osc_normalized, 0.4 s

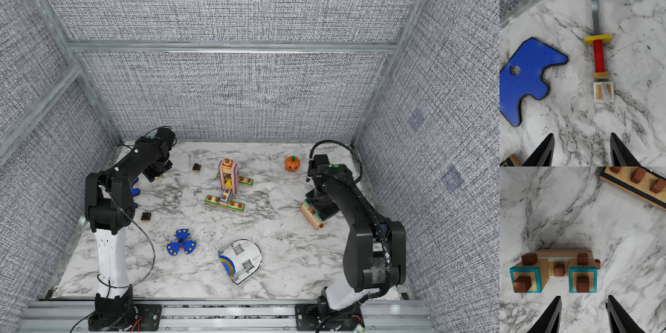R 298 -313 110, 9 -17 -98, -88 -48 0, 44. L 486 317 86, 25 43 -87, 79 -61 -8, 53. Camera -128 -60 869, 64 -1 -77, 0 -100 1

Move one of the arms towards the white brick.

[0.000, 0.000, 0.000, 0.000, 0.000, 0.000, 0.04, 0.049, -0.024, -0.103, 0.017, -0.056, 0.012, -0.15]
